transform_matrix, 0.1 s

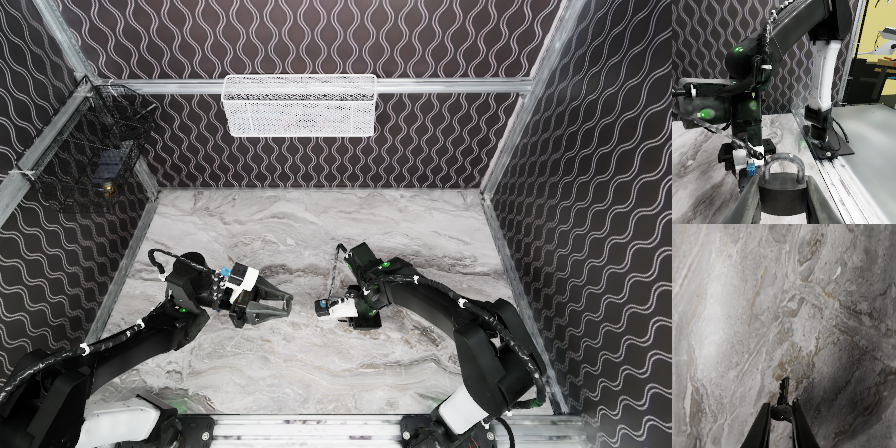R 238 -101 74, 3 32 -95, 99 13 7, 15. L 192 40 250, -17 -99 -1, -99 17 0, 32. Camera -121 -66 892, 63 0 -78, 0 -100 0
right matrix: -0.142 0.990 0.026 0.238 0.938 0.126 0.323 -0.101 0.317 0.071 -0.946 0.074; gripper: 0.015
left matrix: 0.002 -0.985 -0.170 0.192 -0.006 0.170 -0.985 0.040 1.000 0.003 -0.006 0.250; gripper: 0.032

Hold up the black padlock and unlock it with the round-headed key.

right matrix: -0.087 0.991 0.102 0.227 0.768 0.001 0.641 -0.057 0.635 0.134 -0.761 0.106; gripper: 0.000
left matrix: -0.001 -0.985 -0.175 0.191 -0.003 0.175 -0.985 0.040 1.000 0.000 -0.003 0.250; gripper: 0.000
